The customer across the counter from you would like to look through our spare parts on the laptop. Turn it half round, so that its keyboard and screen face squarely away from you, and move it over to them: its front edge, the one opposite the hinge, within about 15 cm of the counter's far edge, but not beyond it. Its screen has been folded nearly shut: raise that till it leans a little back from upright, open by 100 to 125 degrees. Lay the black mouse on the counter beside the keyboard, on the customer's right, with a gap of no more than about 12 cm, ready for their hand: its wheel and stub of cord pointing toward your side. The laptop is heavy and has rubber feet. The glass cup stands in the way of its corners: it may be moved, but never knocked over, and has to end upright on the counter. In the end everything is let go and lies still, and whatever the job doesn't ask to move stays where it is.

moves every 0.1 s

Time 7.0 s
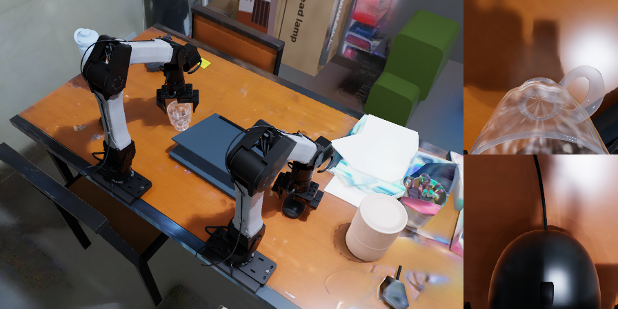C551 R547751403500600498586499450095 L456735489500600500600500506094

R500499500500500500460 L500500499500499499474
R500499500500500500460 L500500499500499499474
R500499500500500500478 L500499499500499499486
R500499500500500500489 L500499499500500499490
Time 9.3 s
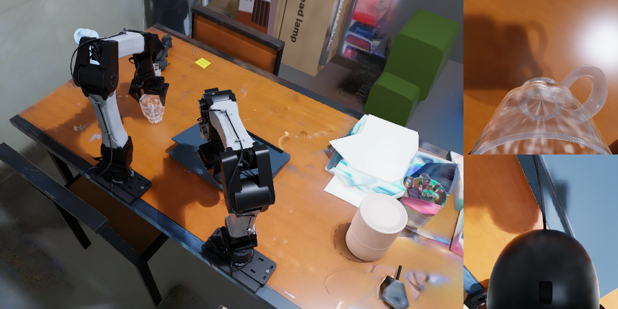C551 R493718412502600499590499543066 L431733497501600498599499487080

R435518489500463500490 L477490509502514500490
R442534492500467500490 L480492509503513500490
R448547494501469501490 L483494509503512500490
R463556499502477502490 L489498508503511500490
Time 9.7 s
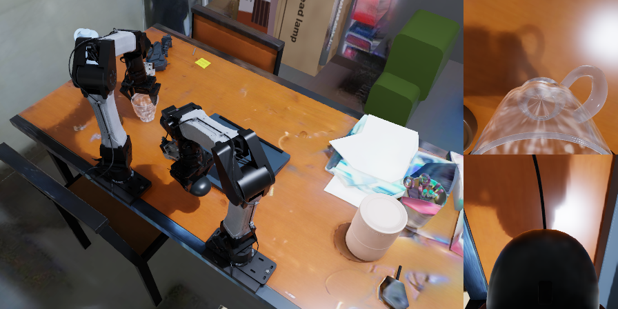C551 R473729407504600496565500576066 L423733499501600498597499477080

R472559504503483503490 L493502508503509500490
R481552508504489504490 L497505507502507500490
R485546509505492504490 L498506506502506501490
R486533509505494505490 L499505506502504501490
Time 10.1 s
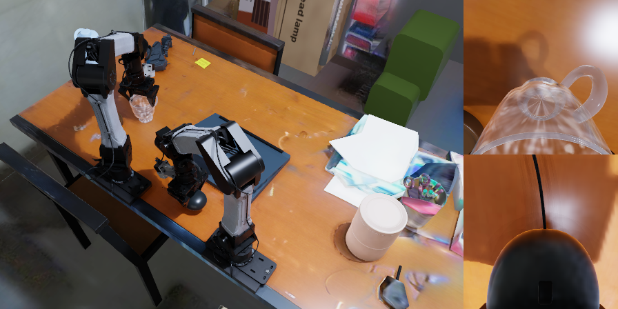C551 R470746407505600496556501583066 L422735499501600498596499471080

R488524508504495504490 L500505506502503501490
R491513507504497503490 L500502506502503501490
R493507504503497503490 L500500506
R496503501502497502490 L500499505
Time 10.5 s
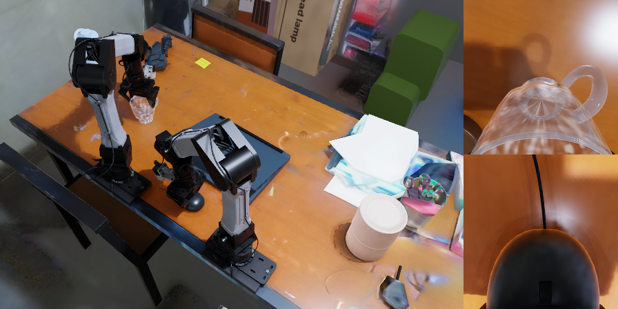C551 R468750409503600499555500583066 L422736499501600499595499470080

R498503499 L500499505
R498502498 L500499505
R499502497 L500499505
R499501497 L500499504
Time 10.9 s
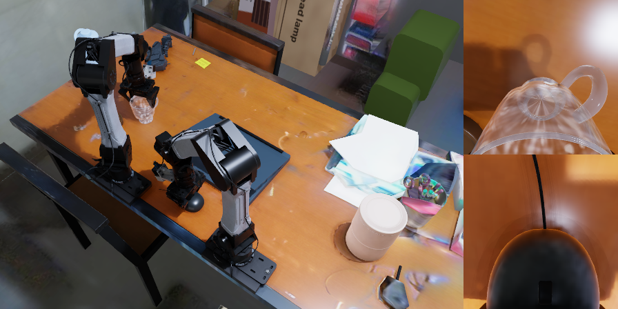C551 R467751409502600500554499584066 L422736499501600499595499469080

L499499504
L499499504
L499499503
L500499503
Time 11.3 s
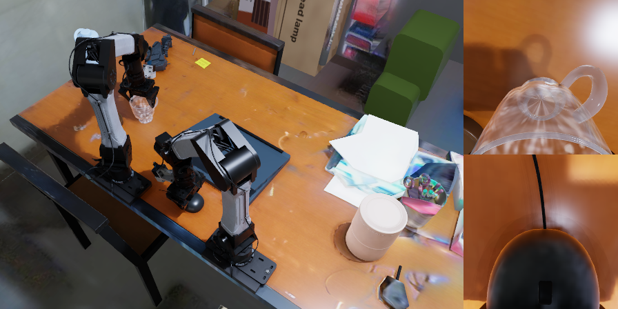C551 R467751409502600499553499585066 L422736500500600499595499468080

L500499502
hold
hold
hold
hold
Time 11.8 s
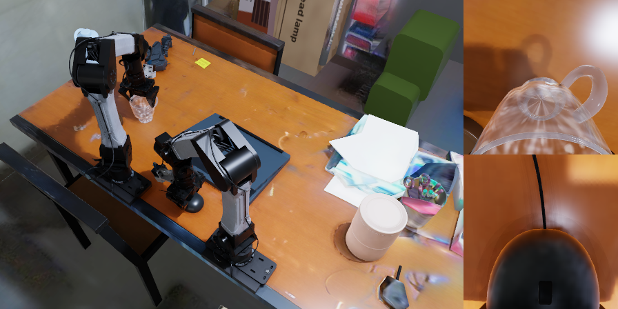C551 R467751409502600500553499585066 L422736500500600499595500468080

R500499500500501500521 L500499500500499499515
R500499500500501500521 L500499500500499499515
R500499500500501500515 L501499500500500499512
hold
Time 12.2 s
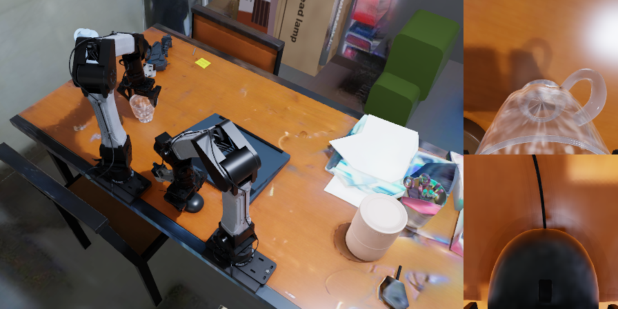C551 R467751409502600500553499585086 L422735501500600501595500468093

R501483500 L501489498
R501467500 L501479498
R506441500500503500500 L503461494500502499500
R511423500500507500500 L505449488499504499500
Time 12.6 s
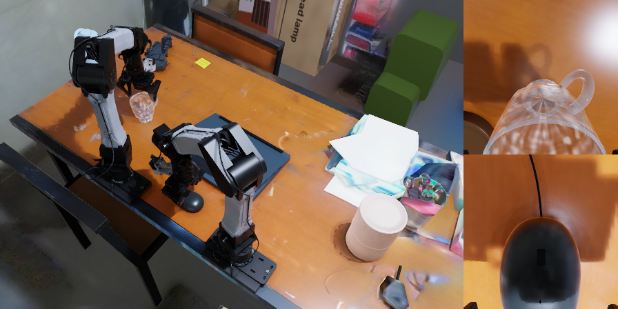C551 R466739410499600503553498585086 L422729503500600502595500468093

R535426496499521499500 L517452468501515496500
R558436493497535498500 L528459451503525493500
R581460487495549497500 L538475434505534491500
R588474485496557497500 L542488429505539490500
